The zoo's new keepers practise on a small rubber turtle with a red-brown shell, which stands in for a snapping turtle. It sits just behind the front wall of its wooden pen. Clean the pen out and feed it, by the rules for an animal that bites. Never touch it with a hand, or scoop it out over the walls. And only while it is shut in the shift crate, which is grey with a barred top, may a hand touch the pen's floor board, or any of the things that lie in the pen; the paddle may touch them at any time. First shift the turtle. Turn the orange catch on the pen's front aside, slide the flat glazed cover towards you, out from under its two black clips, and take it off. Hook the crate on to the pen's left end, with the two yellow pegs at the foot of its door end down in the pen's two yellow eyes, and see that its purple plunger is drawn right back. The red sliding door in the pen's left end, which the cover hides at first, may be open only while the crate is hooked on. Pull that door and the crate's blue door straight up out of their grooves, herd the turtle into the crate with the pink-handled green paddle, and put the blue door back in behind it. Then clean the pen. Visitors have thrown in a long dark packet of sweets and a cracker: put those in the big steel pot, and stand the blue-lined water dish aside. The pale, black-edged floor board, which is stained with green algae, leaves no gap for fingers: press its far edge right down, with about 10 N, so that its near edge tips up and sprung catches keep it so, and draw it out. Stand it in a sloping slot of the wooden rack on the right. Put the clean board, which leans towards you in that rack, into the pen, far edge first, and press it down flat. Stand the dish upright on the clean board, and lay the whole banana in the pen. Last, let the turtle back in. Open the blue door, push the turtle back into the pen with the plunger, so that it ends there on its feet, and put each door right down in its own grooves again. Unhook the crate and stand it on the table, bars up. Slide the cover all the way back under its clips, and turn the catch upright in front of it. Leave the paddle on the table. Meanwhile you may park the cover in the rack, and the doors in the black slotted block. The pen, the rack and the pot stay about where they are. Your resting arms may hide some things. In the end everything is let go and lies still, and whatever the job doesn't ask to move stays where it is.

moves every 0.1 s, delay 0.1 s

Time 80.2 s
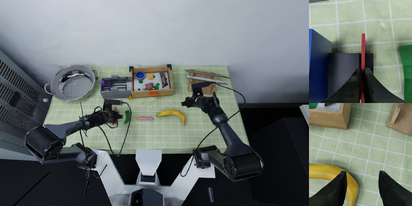C563 R556694353490585552598499521035 L447721344506588546599499489003

L499502498
L499501499
L499501499
L499501498499500501515
L499501498499500501515
L499500499500500501511
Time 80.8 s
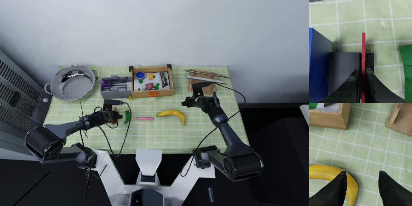C563 R556694353490585552598499521035 L446722343505589545599500490016

L500496502
L501481502
L501467502
L501462502
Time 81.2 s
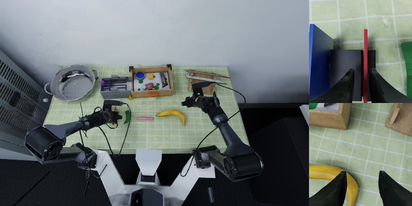C563 R556694353490585552598499521035 L446719343504589545599501490017

L502465501
L503472501
L503477502
L506480502501503499523
